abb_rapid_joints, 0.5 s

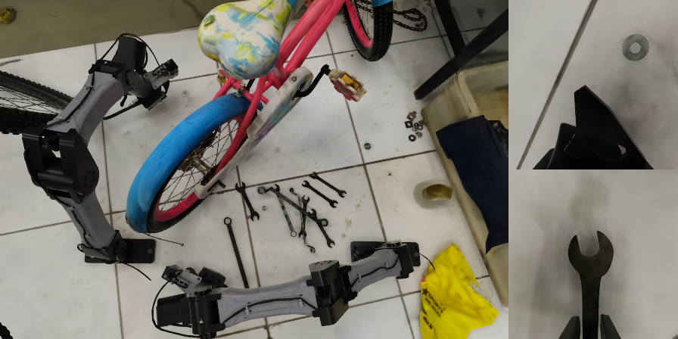R joints 101 147 139 -73 7 35, -79 132 42, 9 16 -98, 91 -42 1, 18. L joints -9 123 98 -47 1 41, 479 314 56, 30 -5 -95, -75 -64 -20, 52. Camera 64 10 881, 21 -1 -98, 1 -100 1
T_ROB_R: MoveAbsJ [101.0,146.9,138.8,-72.9,7.2,34.5], vmax, fine, tool0;
T_ROB_R: g_MoveTo 17.5;
T_ROB_L: MoveAbsJ [-8.9,122.6,97.8,-46.9,1.1,41.4], vmax, fine, tool0;
T_ROB_L: g_MoveTo 52.0;

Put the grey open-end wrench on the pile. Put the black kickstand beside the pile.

T_ROB_R: MoveAbsJ [95.8,133.0,117.0,-67.3,5.5,30.0], vmax, fine, tool0;
T_ROB_R: g_MoveTo 0.0;
T_ROB_L: MoveAbsJ [-14.3,114.5,99.2,-50.0,2.2,45.2], vmax, fine, tool0;
T_ROB_L: g_MoveTo 11.6;
